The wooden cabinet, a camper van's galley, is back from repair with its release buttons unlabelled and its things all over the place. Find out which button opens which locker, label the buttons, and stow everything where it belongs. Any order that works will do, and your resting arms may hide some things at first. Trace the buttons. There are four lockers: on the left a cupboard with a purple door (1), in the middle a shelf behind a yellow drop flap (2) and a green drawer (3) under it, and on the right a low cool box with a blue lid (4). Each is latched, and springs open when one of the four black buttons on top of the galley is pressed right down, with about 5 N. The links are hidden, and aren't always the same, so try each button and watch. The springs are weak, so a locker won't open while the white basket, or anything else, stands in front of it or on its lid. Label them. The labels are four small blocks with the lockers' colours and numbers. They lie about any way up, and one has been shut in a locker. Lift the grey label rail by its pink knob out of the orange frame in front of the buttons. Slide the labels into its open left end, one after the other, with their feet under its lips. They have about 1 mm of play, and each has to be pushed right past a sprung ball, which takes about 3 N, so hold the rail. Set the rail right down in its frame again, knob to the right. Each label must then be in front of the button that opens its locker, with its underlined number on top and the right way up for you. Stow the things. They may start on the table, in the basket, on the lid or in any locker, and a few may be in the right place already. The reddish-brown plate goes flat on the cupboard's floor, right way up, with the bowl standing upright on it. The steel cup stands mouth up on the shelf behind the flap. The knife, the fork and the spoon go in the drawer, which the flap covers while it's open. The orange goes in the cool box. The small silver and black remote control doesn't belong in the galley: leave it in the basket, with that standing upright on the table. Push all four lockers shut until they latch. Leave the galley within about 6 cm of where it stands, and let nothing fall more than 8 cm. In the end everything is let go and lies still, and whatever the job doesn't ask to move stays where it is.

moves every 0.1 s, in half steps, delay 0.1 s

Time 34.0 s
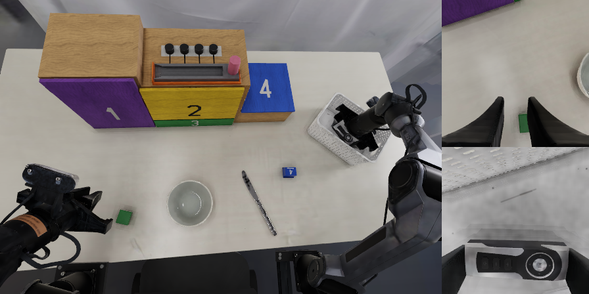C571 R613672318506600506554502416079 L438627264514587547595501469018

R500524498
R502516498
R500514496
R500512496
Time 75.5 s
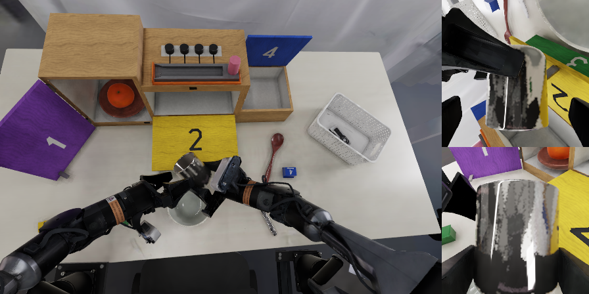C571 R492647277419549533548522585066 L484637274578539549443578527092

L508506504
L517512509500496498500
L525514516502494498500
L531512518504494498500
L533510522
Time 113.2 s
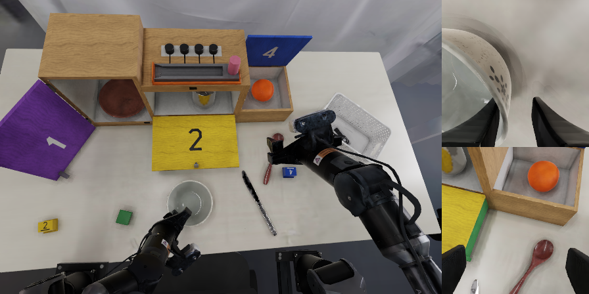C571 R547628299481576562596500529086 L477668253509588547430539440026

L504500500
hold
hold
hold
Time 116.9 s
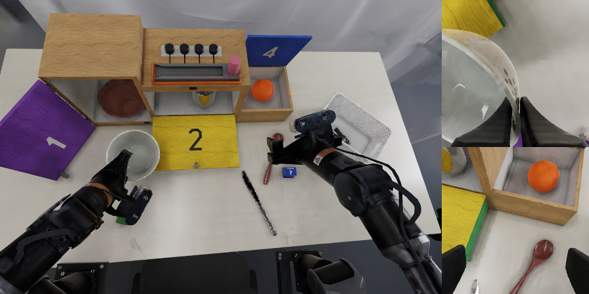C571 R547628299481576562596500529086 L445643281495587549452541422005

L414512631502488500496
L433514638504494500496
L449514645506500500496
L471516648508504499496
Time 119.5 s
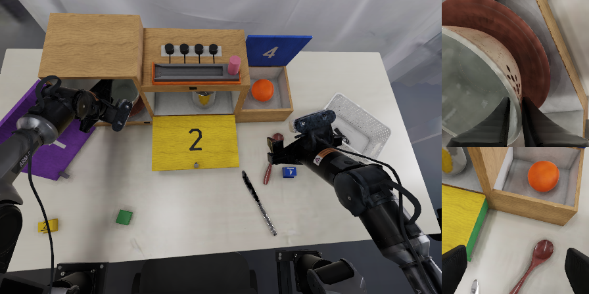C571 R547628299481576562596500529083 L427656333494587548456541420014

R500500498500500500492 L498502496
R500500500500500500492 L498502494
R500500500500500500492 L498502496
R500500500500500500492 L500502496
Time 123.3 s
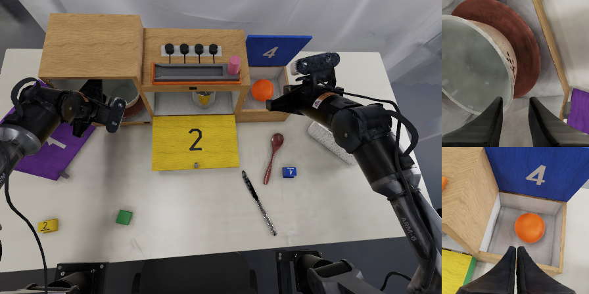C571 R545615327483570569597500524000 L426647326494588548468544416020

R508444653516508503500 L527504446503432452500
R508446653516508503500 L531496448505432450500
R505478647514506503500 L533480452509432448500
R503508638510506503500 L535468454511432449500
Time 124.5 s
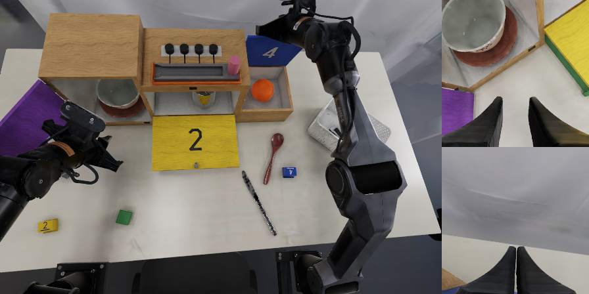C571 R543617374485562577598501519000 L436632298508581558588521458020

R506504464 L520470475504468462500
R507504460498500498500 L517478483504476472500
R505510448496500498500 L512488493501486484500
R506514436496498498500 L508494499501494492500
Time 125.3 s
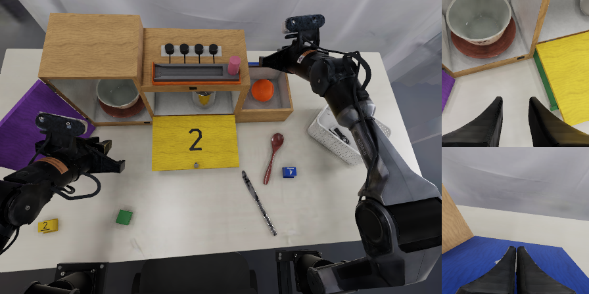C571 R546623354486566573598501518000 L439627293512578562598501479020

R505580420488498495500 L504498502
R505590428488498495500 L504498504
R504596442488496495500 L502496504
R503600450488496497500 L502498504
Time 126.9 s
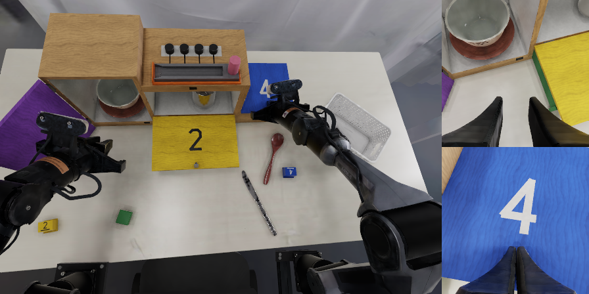C571 R546654335486574566598500520000 L440627293513578562598501478020

R501528488492500498500
R501528488492498498500
R503526488492500498500
R503526488490500497500
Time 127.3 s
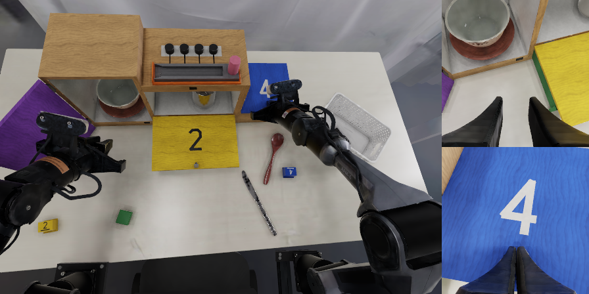C571 R546654335486573567598500520000 L440627293513578562598501478020

R503526488490500499500
R503526488490500499500
R501526488490500499500
R503526488490500497500
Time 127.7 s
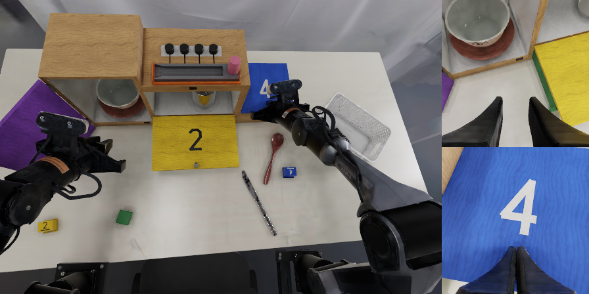C571 R546654335486573567598500520000 L440627293513578562598501478020

R503526488490500497500
R503526488490500497500
R503528488490500497500
R503526488490500499500
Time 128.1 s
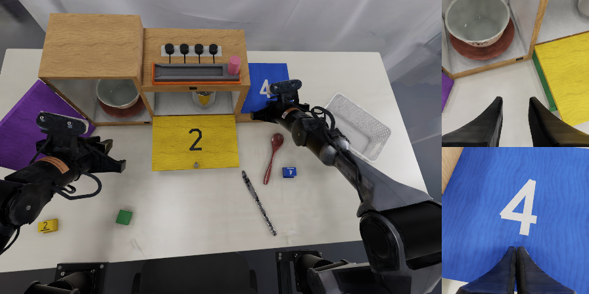C571 R546654335486573567598500520000 L440627293513578562598501478020

R503526488490500499500
R503526488490500499500
R503526488490500497500
R503526488490498497500
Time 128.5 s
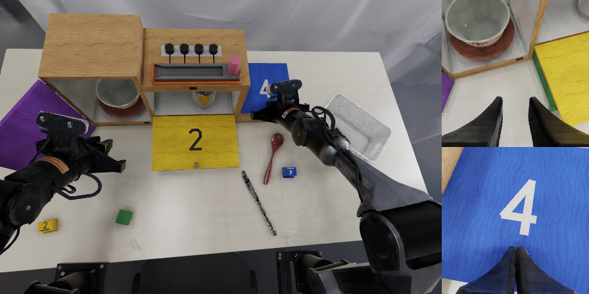C571 R546654335486573567598500520000 L440627293513578562598501478021

R503526488490500497500
R503528488490500497500
R503526488490500499500
R503526488490500499500
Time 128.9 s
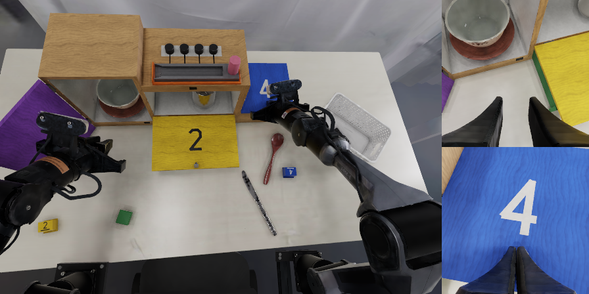C571 R546654335486573567598500520000 L440627293513578562598501478020

R503526488490500499500
R503526488490500497500
R503526488490500497500
R503526488490500497500
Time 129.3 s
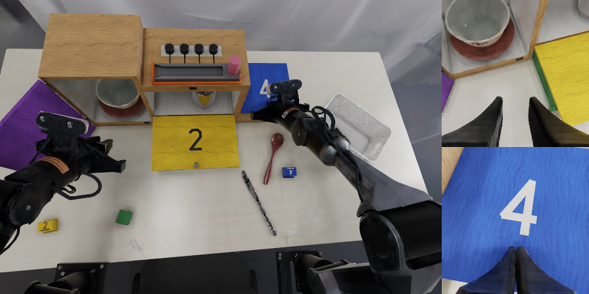C571 R546654335486573567598500520000 L440627293513578562598501478020

R503526488490500497500
R503526488490500499500
R503526488490500499500
R503526488490498499500
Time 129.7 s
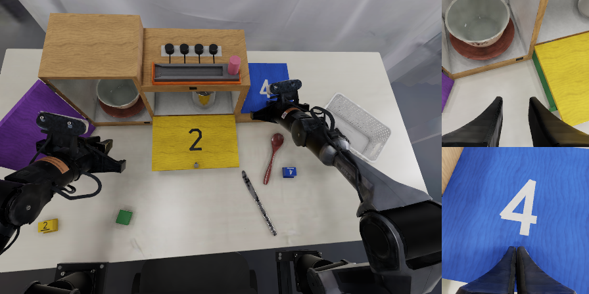C571 R546654335486573567598500520000 L440627293513578562598501478020

R503526488490498497500
R503526488490500497500
R503526488490500497500
R503526486490500499500
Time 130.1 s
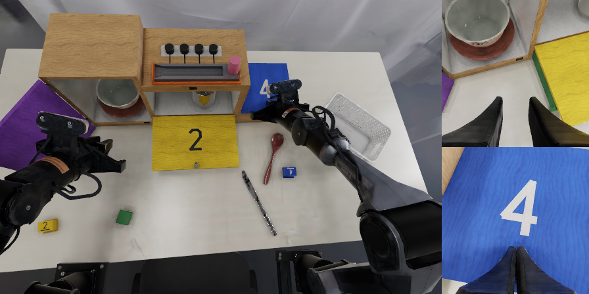C571 R546654335486573567598500521000 L440627293513578562598501478021

R503526488490500499500
R503526488490500499500
R503526486490500497500
R503528486490500497500
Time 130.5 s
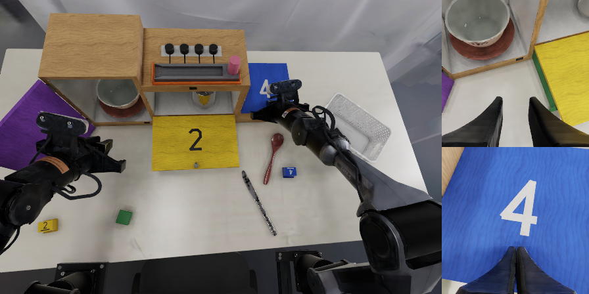C571 R546654335486573567598500520000 L440627293513578562598501478021

R503526486490500497500
R503526488490500499500
R503526488490500499500
R503526488490500497500
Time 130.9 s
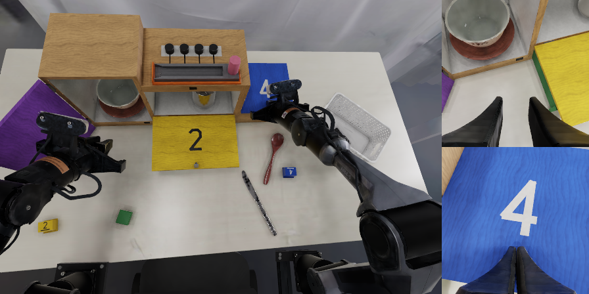C571 R546654335486573567598500520000 L440627293513578562598501478020

R503526488490500497500
R503526488490500497500
R503526488490500497500
R503526488490500499500
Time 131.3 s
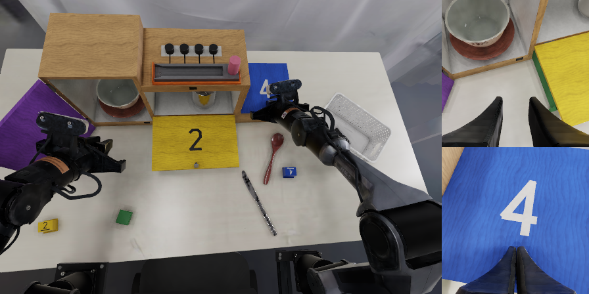C571 R546654335486573567598500520000 L440627293513578562598501478021

R503526488490500499500
R503526486490500499500
R503526488490500497500
R503526488490500497500
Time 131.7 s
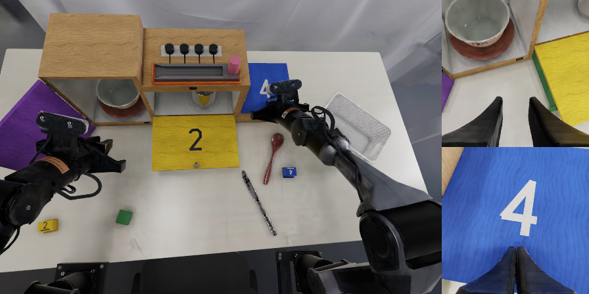C571 R546654335486573567598500520000 L440627293513578562598501478021

R503526488490500497500
R503526486490500497500
R503526486490500499500
R503526488490500499500
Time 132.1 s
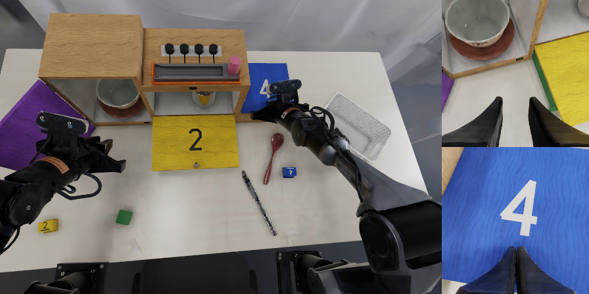C571 R546654335486573567598500520000 L440627293513578562598501478021

R503526488490498497500
R503526488490498497500
R503526486490500497500
R503526486490500499500
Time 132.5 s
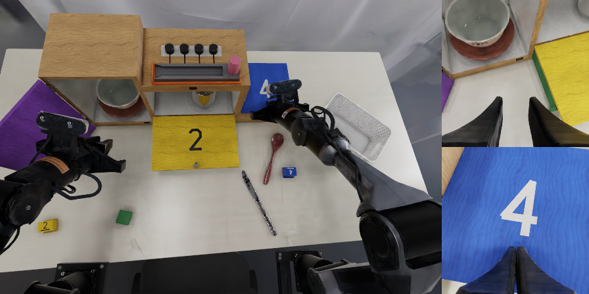C571 R546654335486573567598500521000 L440627293513578562598501478021

R503498486490500499500 L476484498500496500479
R503472486490500499500 L452470497500490500479
R503444486492500499500 L414444491500484502492
R503416488 L387426483500480504500
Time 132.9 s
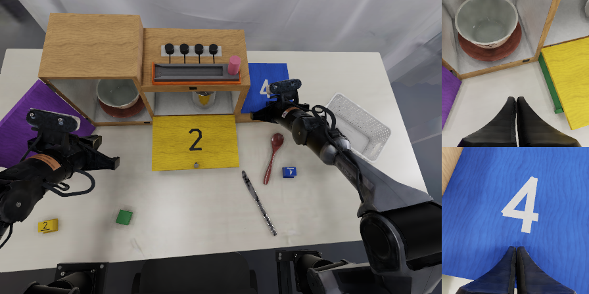C571 R546654333486576563598500521000 L435624294510577563598502481000

R502402464504498500500 L371414478502480504500
R502396438508496501500 L367412474502480504500
R502400400508494501500 L366416472502480504500
R500410372504492500500 L368418472502480504500
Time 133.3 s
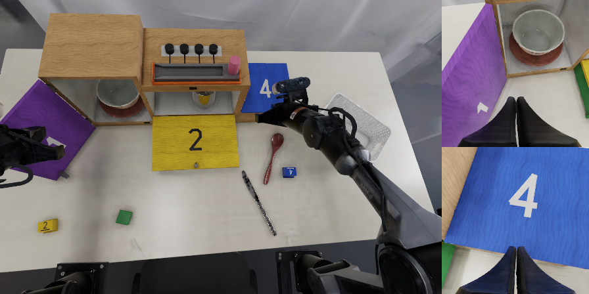C571 R547643325486578560598501522000 L412610292500576565600504496000

R500418372506490500500 L373452476500484502500
R499426384508490501500 L381488482496486498500
R499440416508492501500 L420534495493494492500
R500452440508496501500 L458560505491500487500
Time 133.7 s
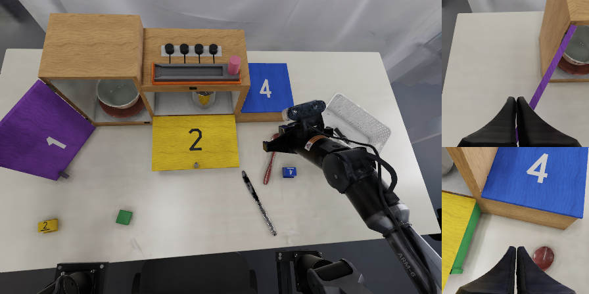C571 R547633304483579559596501527000 L389602289490575566600506508000

R502464470508498501500 L491568521493504490500
R501472490508500501500 L504566532496502494500
R502476500508500502500 L510548527
R502478502508500502500 L519534519500502498500
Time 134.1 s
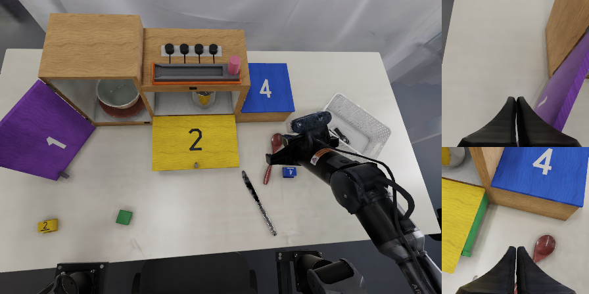C571 R547630298482579559596500529000 L386612292494577563600502507000

R500478504508500501500 L530518502500506498500
R502478504508500501500 L539512488500506498500
R502480504506500500500 L547508481500508496500
R500484504 L556506473500510496500
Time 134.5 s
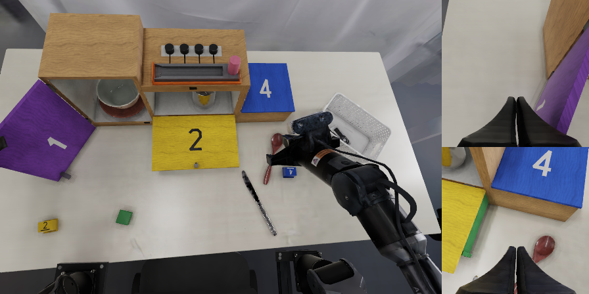C571 R547629298482578560596500529000 L389614293494577564600503506000

R500488506 L570506472500512496500
R500492504 L582508469500514496500
R500496502 L602508476500518496500
R502498502 L613508481500520496500
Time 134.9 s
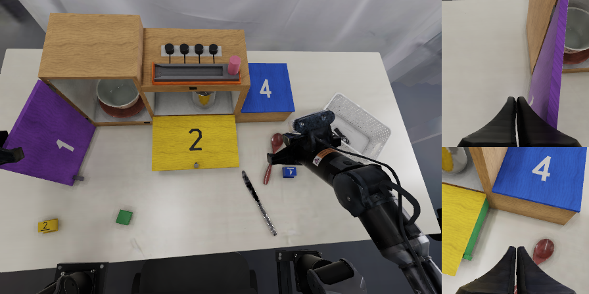C571 R547628298481577561596500529000 L399614290499576565600502499000

L621506496500524498500
L622506506500524498500
L617504523502524498500
L614504535502524498500
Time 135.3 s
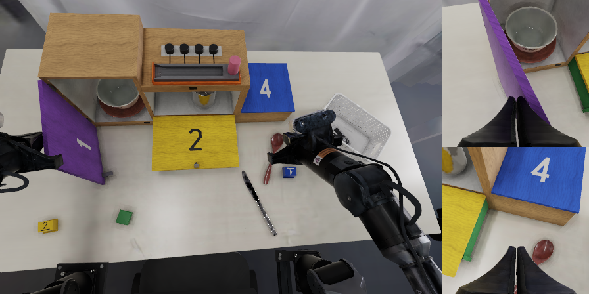C571 R547627299481577562596500529000 L418614291508575566599502486000

L603502557502526498500
L594500574504526498500
L577498587504524498500
L566496592504524498500
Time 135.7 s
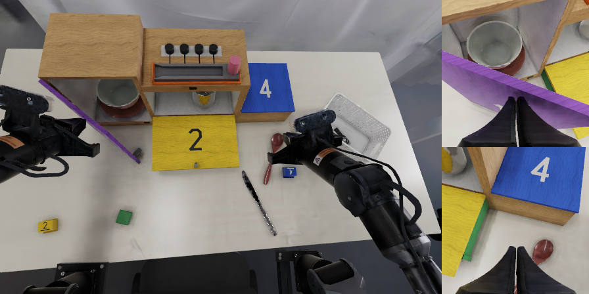C571 R547627299482577562596500529000 L433615301518574565596502472000

L551496583504522496500
L537496574504520498500
L526496562504516498500
L517494553504512498500
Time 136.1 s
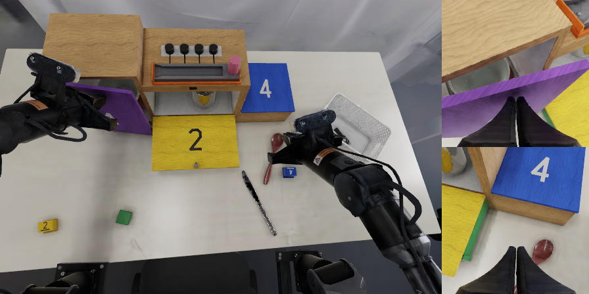C571 R547627299482577562596500529000 L440616315525573564592502462000

L511496541502508498500
L506496534
L502494526
L500494526
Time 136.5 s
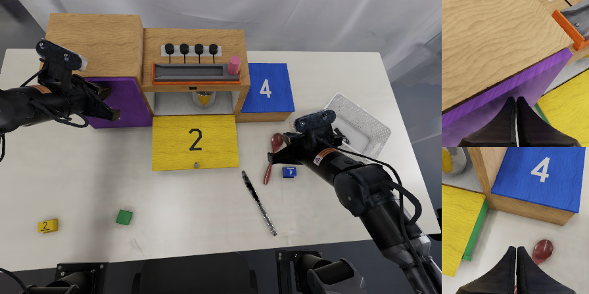C571 R547627299482577562596500529000 L442616319529574561590501456000

L500494526506496496500
L500494526508496497500
L498494526508496499500
L498494526508494499500
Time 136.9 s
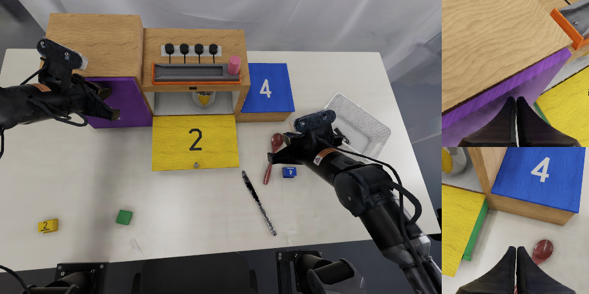C571 R547627299482577562596500529000 L442616319530574560589501455000

L498494526508494497500
L498494526508494497500
R485522487502498506500 L500494502508496499500
R471544476503494510500 L501494480508494497500
R447580457507490516500 L503498454506494498500
